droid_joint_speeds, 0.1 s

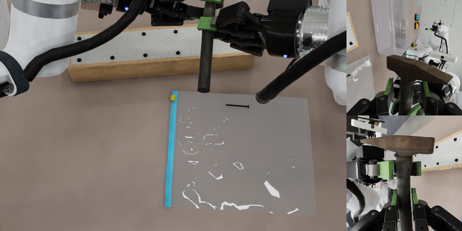R joints 26 -14 -2 -140 100 140 -41, 494 -78 232, 37 85 -37, 5 -41 -91, 22. L joints -18 15 -10 -109 -89 122 35, 540 -82 237, -2 -97 -26, -3 -26 97, 45. Camera 15 -10 854, 45 -1 -89, -1 -100 0

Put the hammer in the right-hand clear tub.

[0.00, -0.01, 0.00, -0.01, 0.00, 0.00, 0.00, 1.00, 0.11, -0.12, 0.04, -0.12, 0.06, -0.13, -0.01, 0.48]
